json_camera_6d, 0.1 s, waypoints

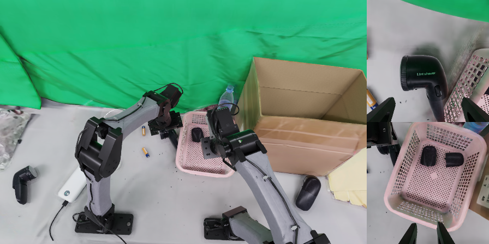R 99 83 737, -11 11 99, 98 -16 13, 27. L -69 28 923, 7 38 92, 96 -27 3, 86. Camera 877, 2 -55 -84
{"right": {"position": [0.099, 0.083, 0.737], "rotation": [-0.175, -0.980, 0.091, 0.978, -0.163, 0.128], "gripper": 0.027}, "left": {"position": [-0.069, 0.028, 0.923], "rotation": [-0.263, -0.886, 0.381, 0.962, -0.271, 0.035], "gripper": 0.086}}

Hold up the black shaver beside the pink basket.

{"right": {"position": [0.099, 0.083, 0.737], "rotation": [-0.176, -0.980, 0.089, 0.978, -0.164, 0.126], "gripper": 0.026}, "left": {"position": [-0.071, 0.040, 0.950], "rotation": [-0.269, -0.883, 0.384, 0.963, -0.253, 0.092], "gripper": 0.085}}
